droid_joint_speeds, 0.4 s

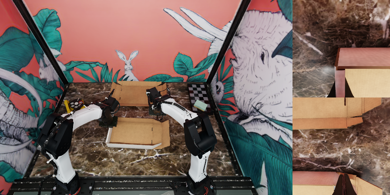R joints 29 107 82 -44 13 29, 395 -133 93, 40 -3 -91, -5 -100 1, 0. L joints -26 107 72 -46 -5 -22, 336 155 32, 17 1 -99, -6 -100 -2, 8. Camera -126 -58 870, 64 -1 -77, -1 -100 0

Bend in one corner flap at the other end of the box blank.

[0.01, 0.12, -0.17, 0.09, -0.11, 0.06, 1.00, 0.00, 0.00, 0.00, 0.00, 0.00, 0.00, 1.00]
